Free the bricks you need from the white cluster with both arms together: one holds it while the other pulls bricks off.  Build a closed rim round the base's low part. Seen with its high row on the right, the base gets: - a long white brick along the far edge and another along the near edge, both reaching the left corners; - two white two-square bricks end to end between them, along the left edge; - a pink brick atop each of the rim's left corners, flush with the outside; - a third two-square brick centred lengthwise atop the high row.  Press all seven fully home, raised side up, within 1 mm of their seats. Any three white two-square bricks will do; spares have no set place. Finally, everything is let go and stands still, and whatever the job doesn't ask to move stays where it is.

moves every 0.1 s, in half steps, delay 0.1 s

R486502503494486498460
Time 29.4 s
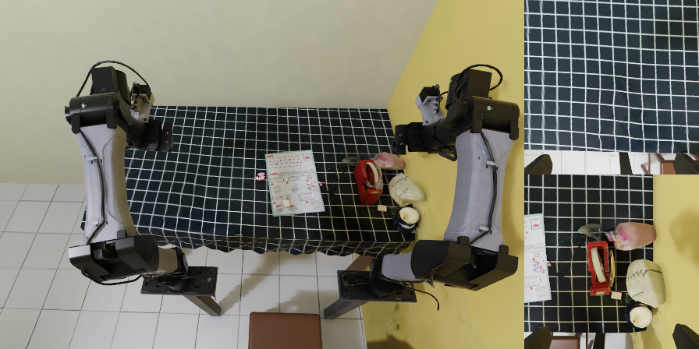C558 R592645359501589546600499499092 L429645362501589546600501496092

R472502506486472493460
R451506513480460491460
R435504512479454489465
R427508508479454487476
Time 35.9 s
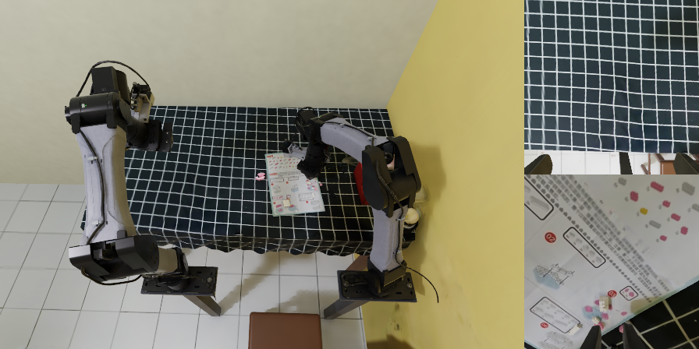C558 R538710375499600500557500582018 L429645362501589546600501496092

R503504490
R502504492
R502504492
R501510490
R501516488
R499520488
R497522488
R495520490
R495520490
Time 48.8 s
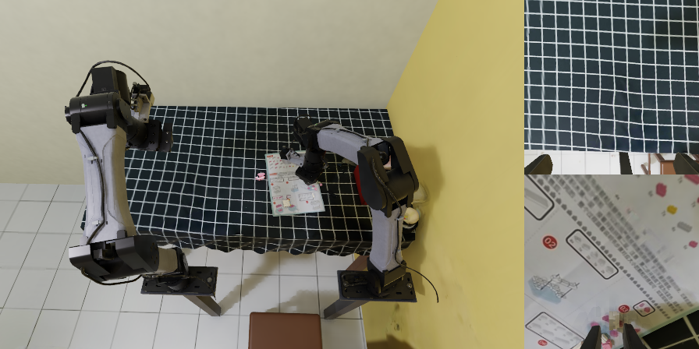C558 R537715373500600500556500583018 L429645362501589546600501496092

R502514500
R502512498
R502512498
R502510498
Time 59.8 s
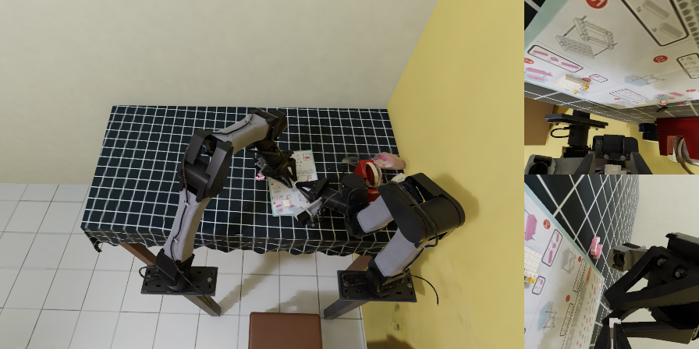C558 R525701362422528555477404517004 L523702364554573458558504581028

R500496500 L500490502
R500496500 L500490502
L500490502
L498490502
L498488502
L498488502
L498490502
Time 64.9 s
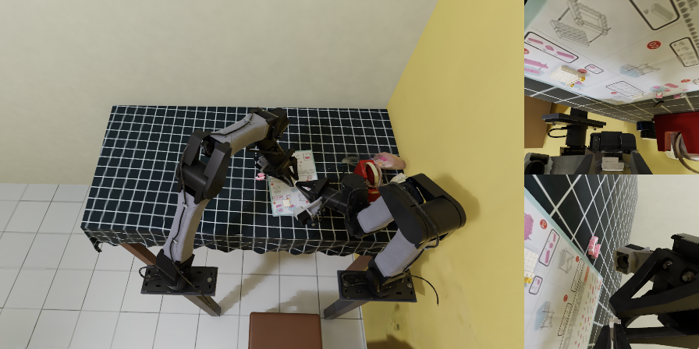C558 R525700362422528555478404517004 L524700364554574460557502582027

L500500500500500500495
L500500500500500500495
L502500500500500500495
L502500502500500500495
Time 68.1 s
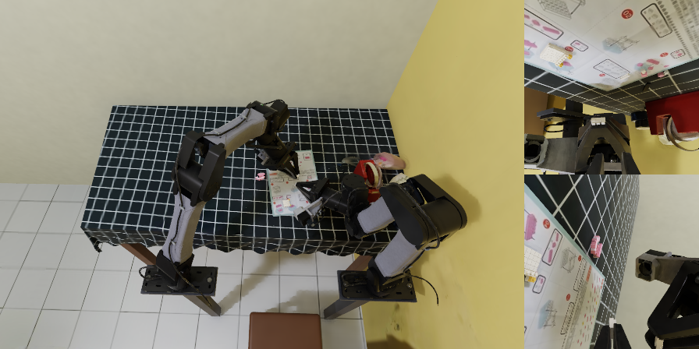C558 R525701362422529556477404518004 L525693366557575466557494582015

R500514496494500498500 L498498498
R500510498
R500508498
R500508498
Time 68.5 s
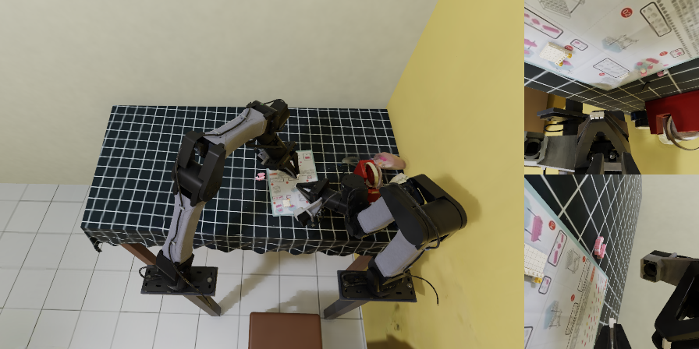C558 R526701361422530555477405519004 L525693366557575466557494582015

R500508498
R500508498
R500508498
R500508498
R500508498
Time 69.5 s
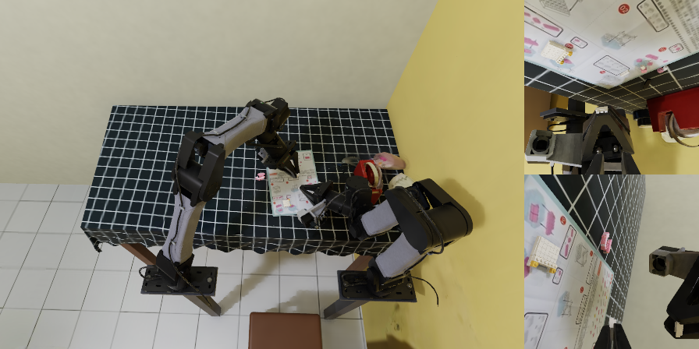C558 R530701360424531557477405522004 L525691366556576466560491579015

R544468459508492500500 L476572501522540527500
R545476455504490500500 L470584500520540531500
R524488461500488498500 L466586502520542533500
R506504470496488498500 L462580502520544533500
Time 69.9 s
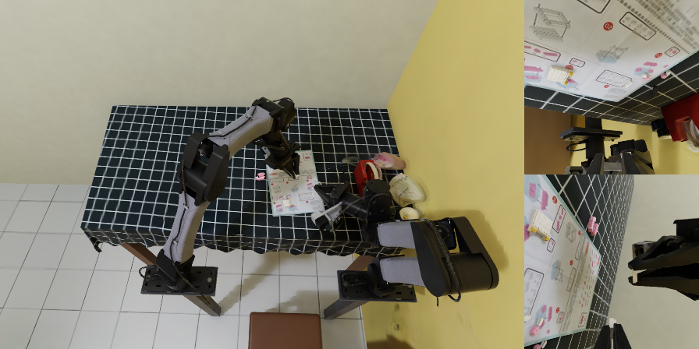C558 R539694356425526561480403516004 L524694366545583468574486566015

R491516477494488498500 L462574504518546531500
R493514484496490498500 L462572504518546531500
R495508488498492500500 L460572502514546533500
R495506490500494500500 L458570502514548533500
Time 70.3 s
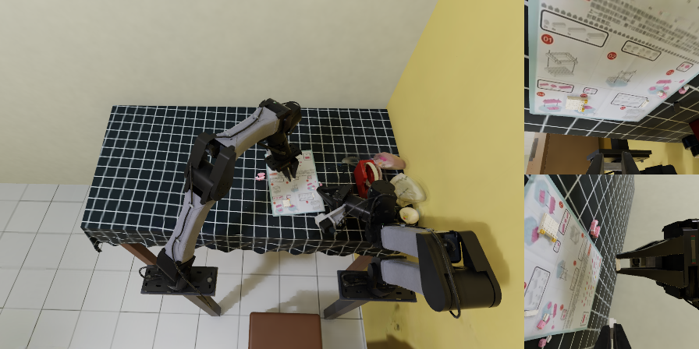C558 R540694354423527558479404517004 L521699366531590469586487548015

R494506492 L456568501512548533500
R494504494 L454564501510548535500
R496500496 L460556502506536530500
R496496496 L468556500503524524500
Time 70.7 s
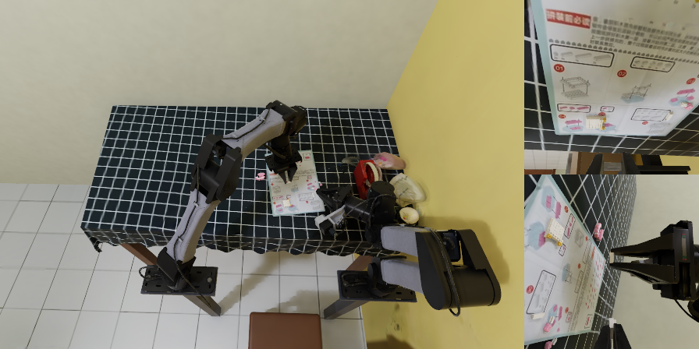C558 R540695353423528557479404519004 L519703367517594471595491529015

R496496496 L472556498501516520500
R494496496 L476560499499510518500
R494496496 L478560497497508518500
R496496496 L478566497497506518500
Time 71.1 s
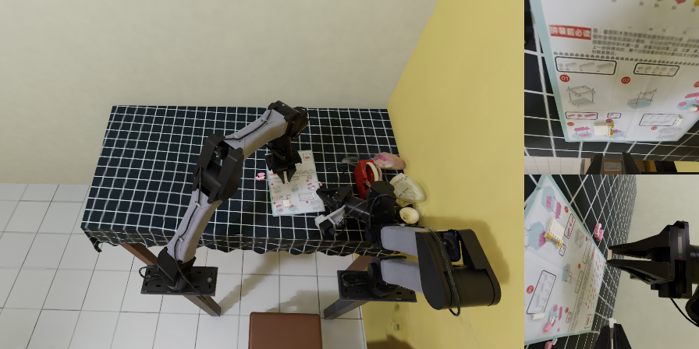C558 R540695353423528557479404519004 L517704367514595472597493523015

R496496498 L480570497497506518500
R496498496 L480570497497506516500
R494496496 L484566501499504516500
R496496496 L486562503499504514500
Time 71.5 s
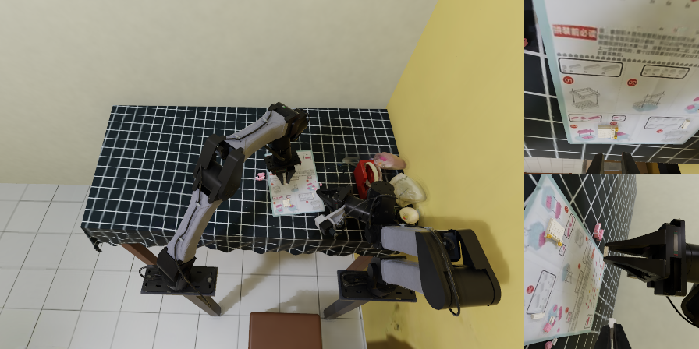C558 R540695353423528557479404519004 L517705366512595471597495522015

R496496498 L488558503499504514500
R496496498 L488558503499504514500
R494496496504496498500 L488556503501504514500
R494496496 L488554503501504512500
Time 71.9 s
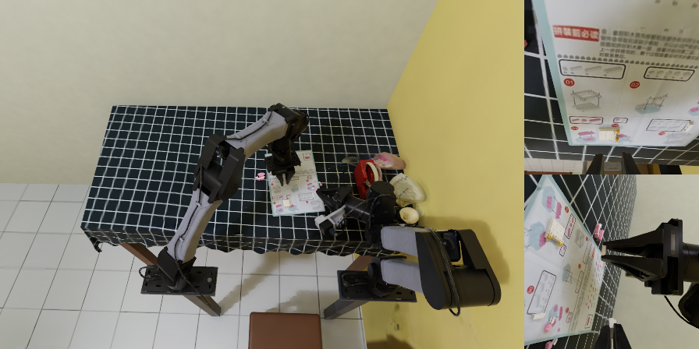C558 R540696353423528557479404519004 L516706366511595471597495522015

R496496498 L488554503501504512500
R498496498 L488552503501504512500
R498496498 L488550505501504512500
R498496498 L488550503501504512500
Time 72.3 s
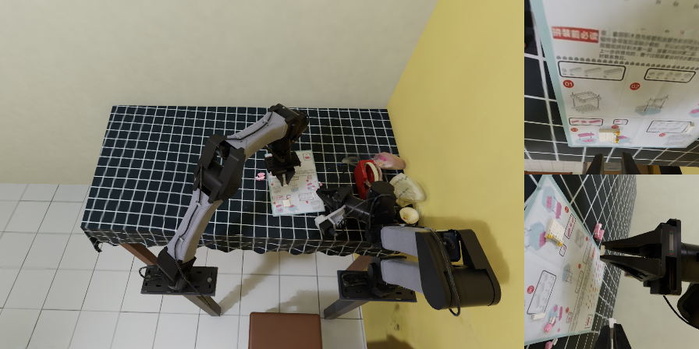C558 R540696353423528557479404519004 L517706366511595471597495522015

R498496498 L488550503501504512500
R498496498 L488550503501504512500
R496496498 L486550503501504512500
R496496498 L486550503501504512500
R498496498 L488546503499504512500
R498496498 L492540504499504510500
R498496498 L492538504499504510500
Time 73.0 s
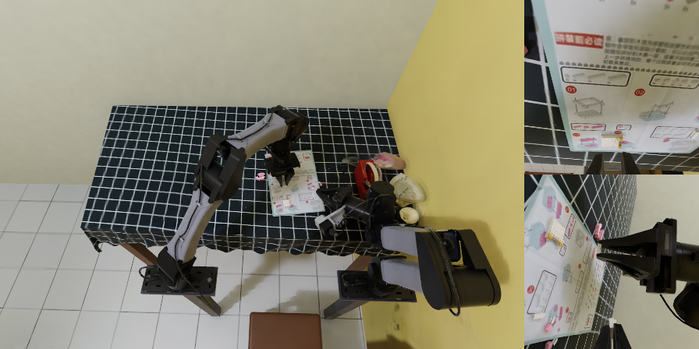C558 R540696353423528557479404519004 L516708366510595471597497522015

R498496498 L492534504502504508500
R498496498 L494530506502504508500
R498496498 L494530504502504508500
R498496498 L494530504502504508500
R498496498 L494530504502504508500
R498496498 L494530504502504508500
R496496498 L494530504502504508500
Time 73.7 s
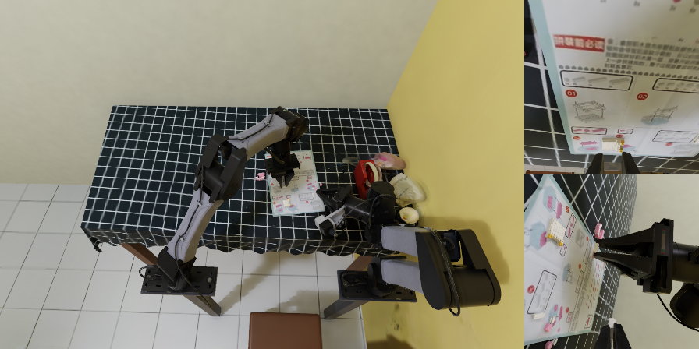C558 R540696353423528557479404518004 L516709366509595470598498522015

R496496498 L494526504502502506500
R498496500 L496518504
R498496500 L496508502
R498496498 L496506500
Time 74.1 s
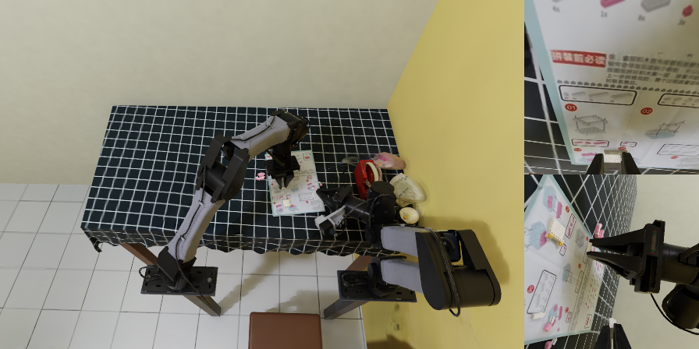C558 R540696353423528557478404518004 L515712367506596471598500520015

R498496498 L496506500
R498496500 L496506498
L496506498
L496510498
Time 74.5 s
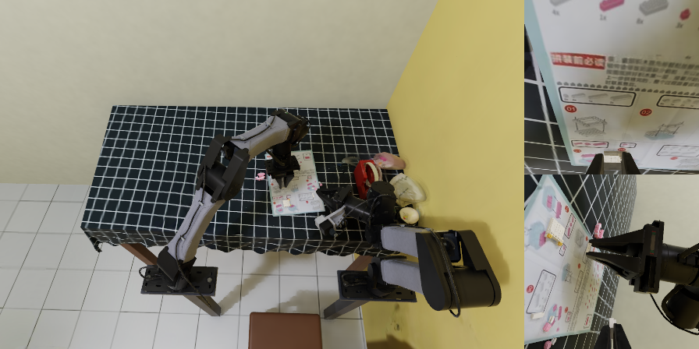C558 R540695353423528557478404518004 L515712367506596472598500520015

L496516498
L498520498
L498522498
L498522498
L498522498
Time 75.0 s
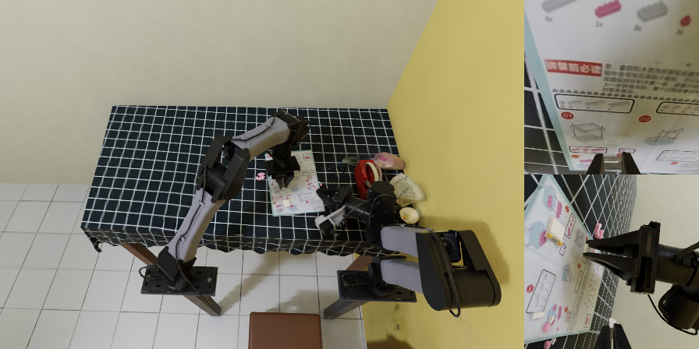C558 R540695353423528557478404517004 L516714367506596472598499520015

L496520498
L496520498
L496516496
L496514498
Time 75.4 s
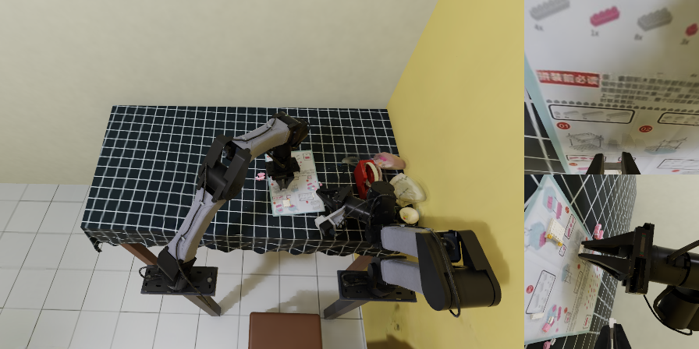C558 R540695353422528557478404517004 L516715367506596472598499520015

L496512496
L496510496
L496510496
L496508496
L496510496
L494510496
L494508496
L496508496
L494508496
L494508496
L494508496
L496508496
L494508496
L496508496
L496506496
L496506498
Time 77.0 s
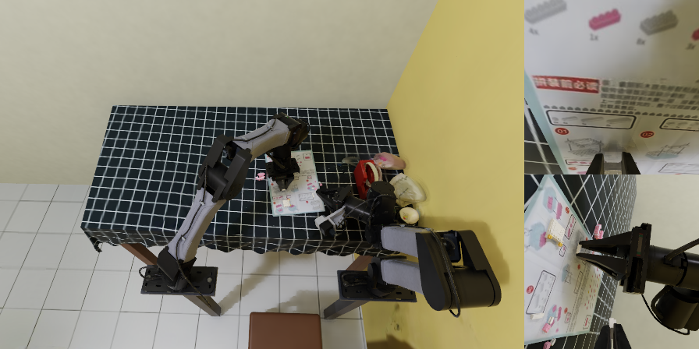C558 R540695353422528557478404517004 L516716367506596472598500520015

L496506498
L496506498
L496506498
L496506498
L496506498
L498504498
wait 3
L500500500500500500514
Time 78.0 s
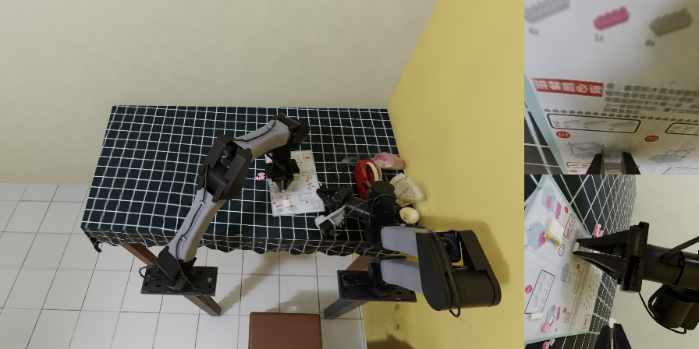C558 R540695353422528557478404517004 L515717367506596471598500520015

L500500500500500500511
L500500500500500500505
hold
hold
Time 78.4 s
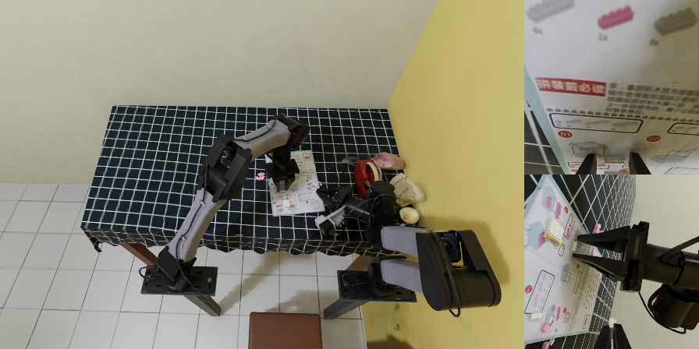C558 R540695353422528557478404517004 L515717367505596471598501520026

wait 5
L502470500
L502440500
L502430500
L480416491500504500500
L455414477502510504500
L442404471504514504500
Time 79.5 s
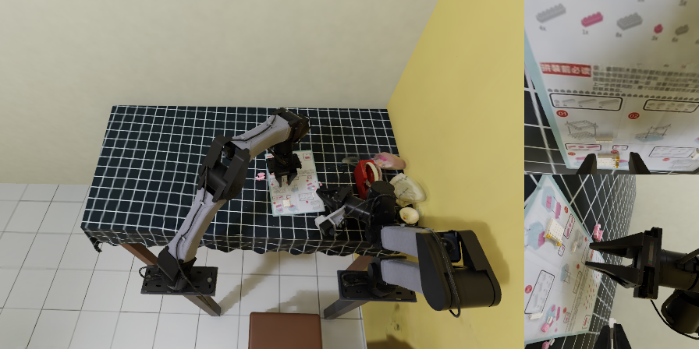C558 R540695353422528557478404517004 L516712368506596473598499519026

R498498502490504495500 L426396468508518500500
R498498504482508491500 L416398471512518499500
R500498506477514485500 L403410472512516499500
R506516508467520482500 L401426480514516499500
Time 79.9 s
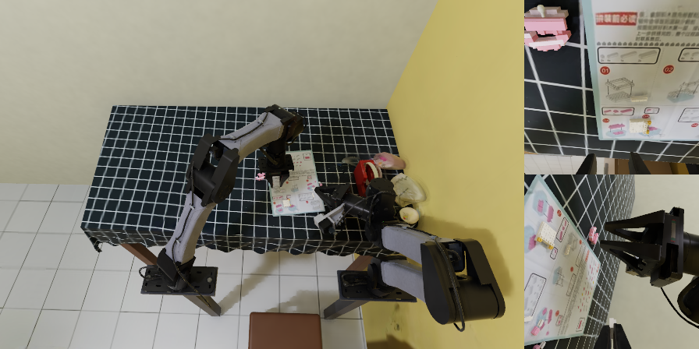C558 R538691353422529556477404517004 L508703362503596474599500510026

R508534506459524480500 L401438482516516499500
R510542509455526477500 L407444487518518497500
R512538509457528477500 L410448489520518495500
R513532513459530478500 L410452491520518493500
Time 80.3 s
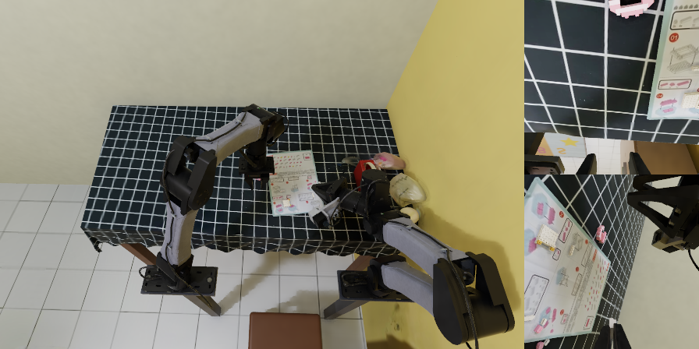C558 R536691354428542555470410530004 L493697357499597476600501503026

R513530513461530478500 L410454491520518493500
R513532513461530476500 L410458491520518493500
R513536513461530476500 L410460491522518495500
R515538513461528476500 L411464487522518495500
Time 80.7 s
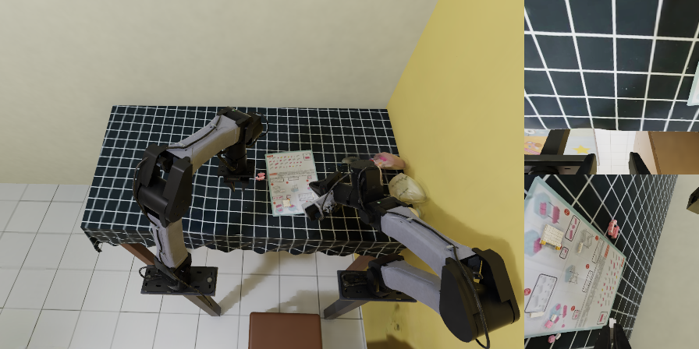C558 R534691356437556554465418545004 L479694354499598480600500496026

R515536513463528476500 L411466487520520495500
R513534513463528476500 L411468487520520495500
R511532511465528476500 L411470487520520497500
R511532511465528476500 L411472483520520497500
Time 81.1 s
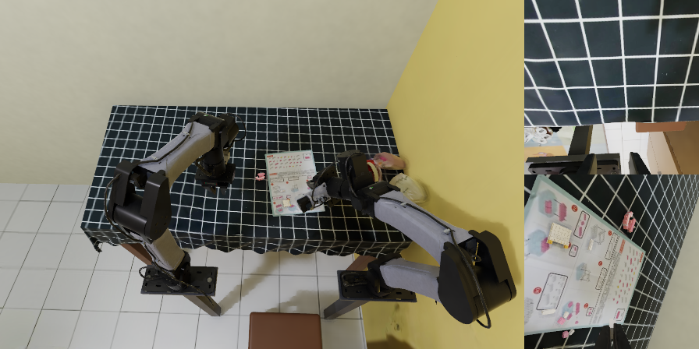C558 R533692358447570549461429559004 L465691350500599486599499488026

R514532509465528476500 L409474483520520497500
R514532509465528474500 L411474483520522499500
R514534509465526474500 L411478483520522499500
R514536507465526474500 L411480481518522499500
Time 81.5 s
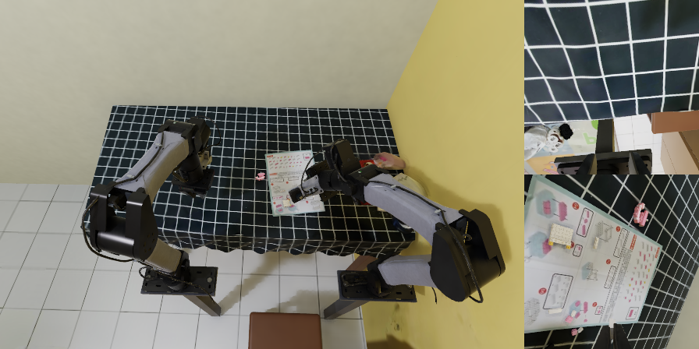C558 R531693361458580542461442572004 L450690346500600491598498482026

R516536505465526474500 L411482479518520499500
R512538505462528470500 L441482489516518501500
R510540507458528468500 L470482496514516501500
R510544507454530465500 L490484503512512501500
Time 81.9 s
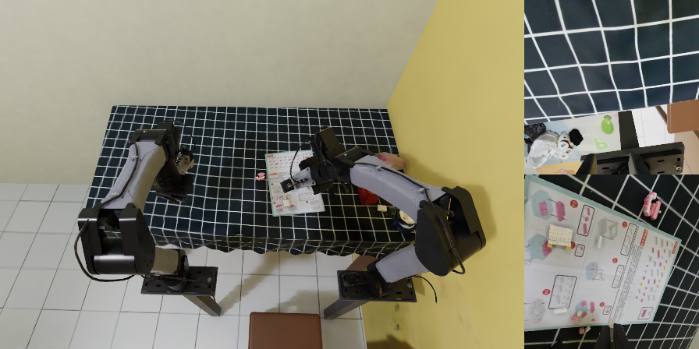C558 R529694364469589533463457582004 L438689343501600495597498476026

R514550501452532463500 L494486504510506501500
R516556495450532461500 L494486504510502501500
R519560491448530459500 L494486502510500501500
R523562485458526466500 L494486502510500501500
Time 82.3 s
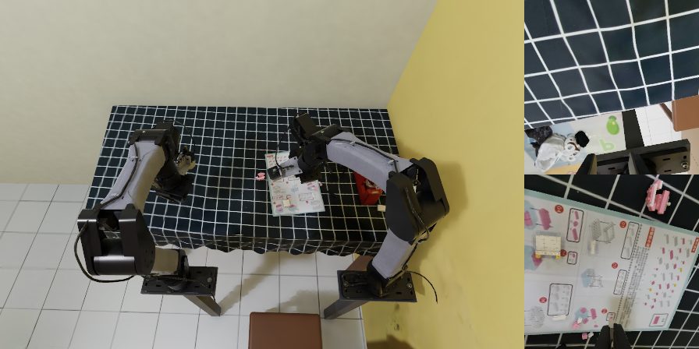C558 R525697369483597518470477592004 L438689343501600495596498472026

R529560480468520470500 L494486502510500501500
R532554474475514475500 L494486502510498501500
R525546479479510479500 L494486504510498501500
R521544487483508481500 L494486504510498501500
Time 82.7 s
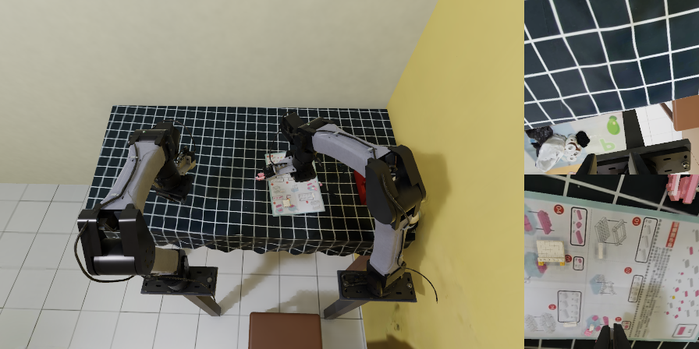C558 R525703369492599507476491597004 L438689343501600495596498471026

R521544489485508483500 L494486502510498501500
R521544489485506483500 L494486502510498501500
R521544489485506483500 L494486502510498501500
R521538489487506483500 L494486502510498501500
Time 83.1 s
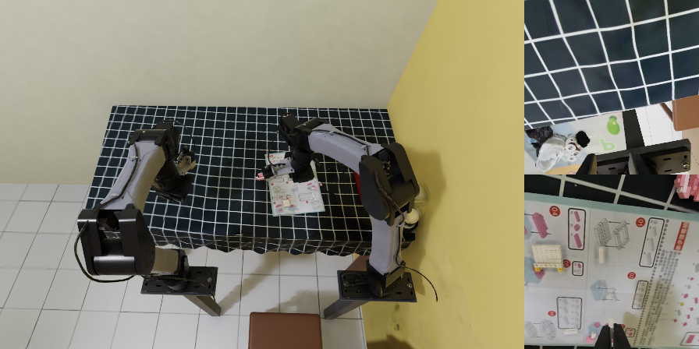C558 R524706369494600504477495597004 L438689343501600495596498471026

R523532487489504483500 L494486504510498501500
R523526485489504485500 L494486504508498500500
R523526485491504485500 L496490502506500500500
R523526485491504485500 L496494502
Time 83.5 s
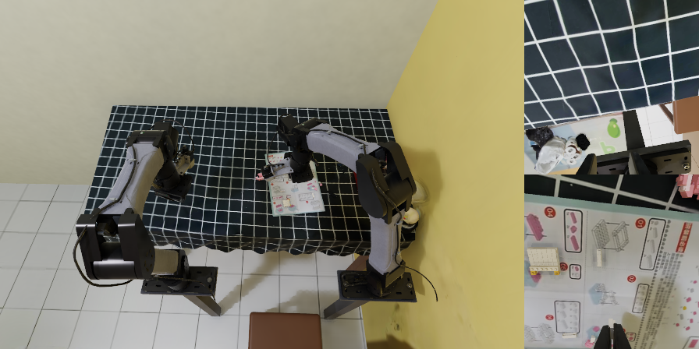C558 R524707369495600503478496598004 L438688343501600497596499472026

R523526485491502485500 L496494502
R523526485491502485500 L496494502
R523526485491502485500 L496494502
R523526485491502485500 L498494502
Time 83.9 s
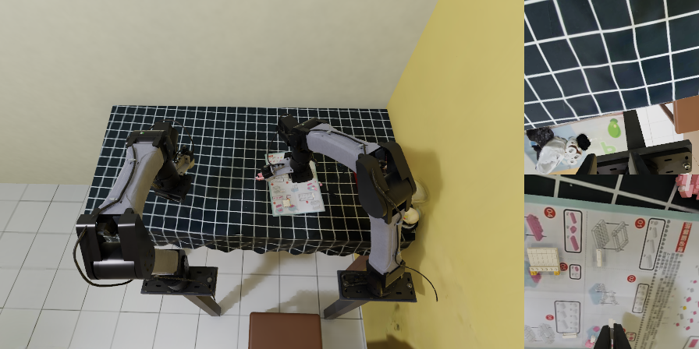C558 R524707369495600503479496598004 L438688343501600498596499471026

R523526485491502485500 L498494502
R523526485491502485500 L498496502
R521524485491502487500
R517520489493502490500
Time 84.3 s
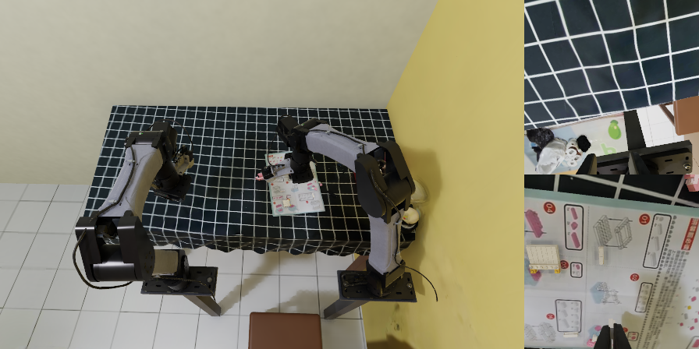C558 R525708369498600502479498598004 L438687343501600499596499471026

R511510491494502494500
R506506492
R506506494
R504506494
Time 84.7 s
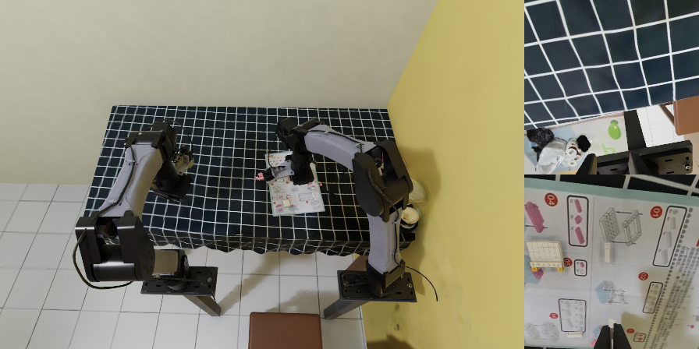C558 R527709368500600500479500598004 L437687343501600499596499472026

R504506496
R504506496
R504506496
R504504496
R504504496
R504504496
R502502498
R502502498
R502502498
R502510498
R500516498
R498520498
R498522498
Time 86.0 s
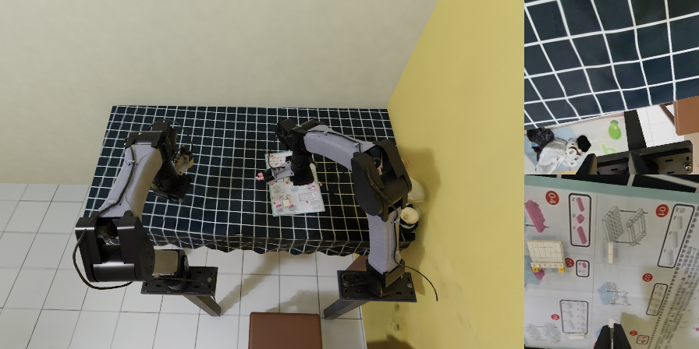C558 R527711368501600499480501598004 L437687343501600499596499472026

R496524498
R496524498
R498526500
R498526500
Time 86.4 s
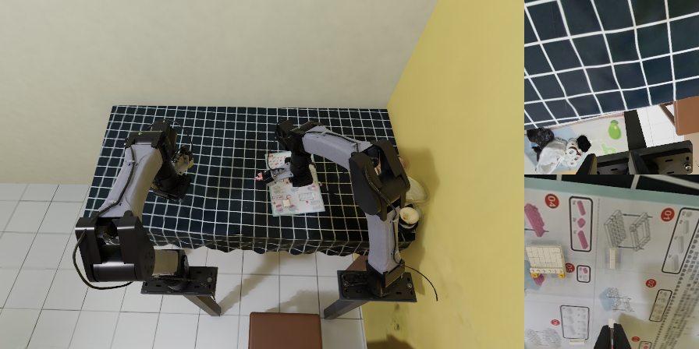C558 R526712367502600498479502598004 L437687343501600499596499472026

R498524502
R500522502
R500520502
R500518500
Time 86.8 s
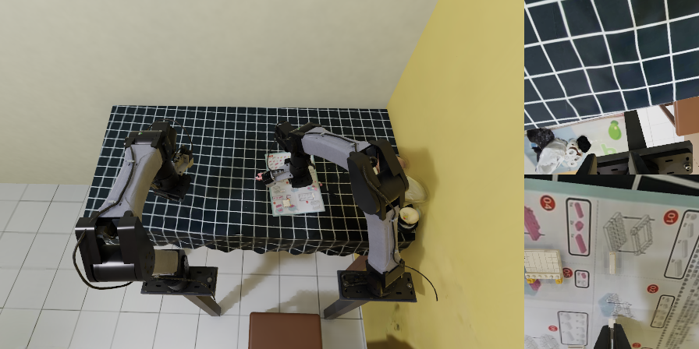C558 R526713367502600498480502598004 L437687343501600499596499472026

R500516500
R500516500
R500516500
R500516500
R500516500
R500516500
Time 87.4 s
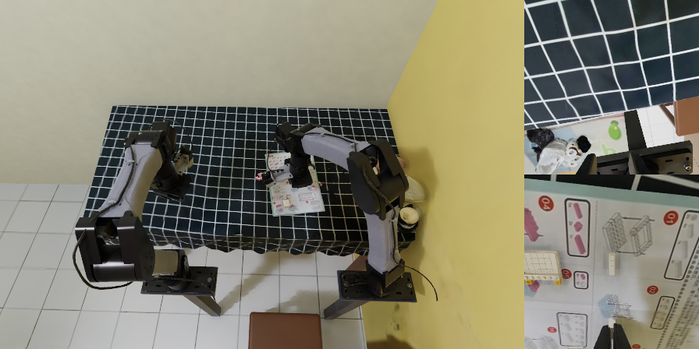C558 R526714367501600498480502598004 L437687343501600499596499472026

R500512500
R500506502
R498504502
hold
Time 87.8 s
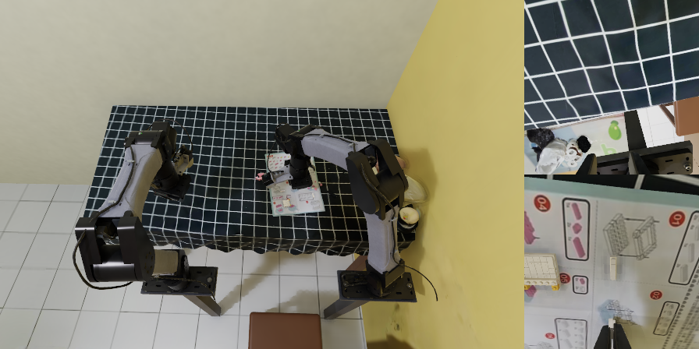C558 R526715367501600498480502598004 L437687343501600499596499472026

hold
hold
hold
hold
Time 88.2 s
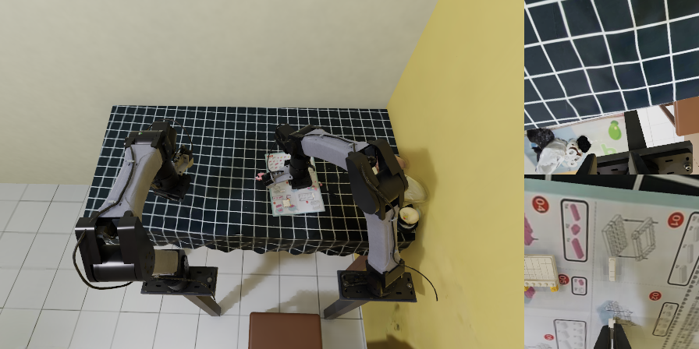C558 R526715367501600498480502598004 L437687343501600499596499472026

hold
hold
hold
R500500500
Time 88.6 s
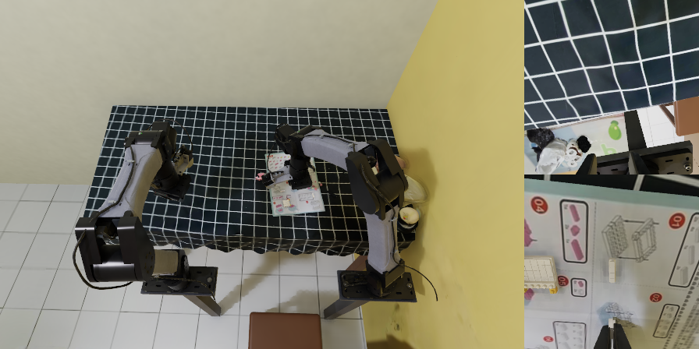C558 R526716367501600499480501598004 L437687343501600499596499472026

R500502500
R500504500
R500504500
R500504502
R500506502
R500506500
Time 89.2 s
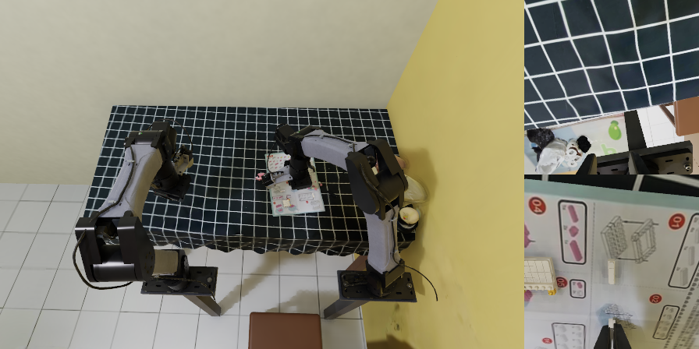C558 R526716367501600499480501598004 L437687343501600499596499472026

R500506500
hold
hold
hold
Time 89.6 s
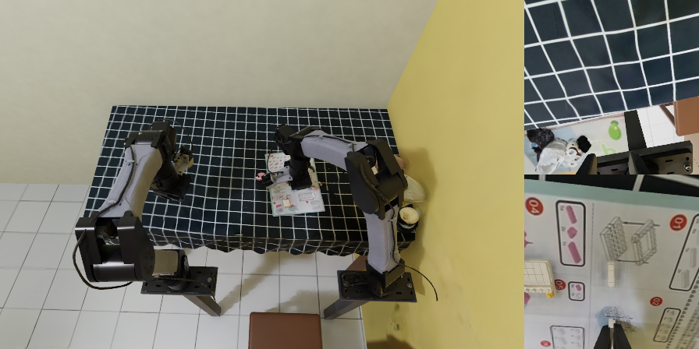C558 R526717367501600499480501598004 L437687343501600499596499472026

hold
R502500500500500500520
R502500500500500500520
R500498500500500500511
hold
